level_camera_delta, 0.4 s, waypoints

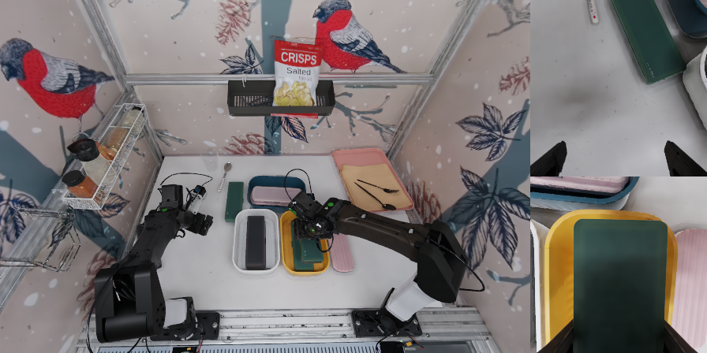R 155 766 394, -1 94 34, 100 0 3, 69. L -235 767 443, 17 85 50, 92 4 -38, 89. Camera 882, 0 77 64, 100 -1 0

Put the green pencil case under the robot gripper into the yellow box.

R487510504504504502459 L428513470502457502501
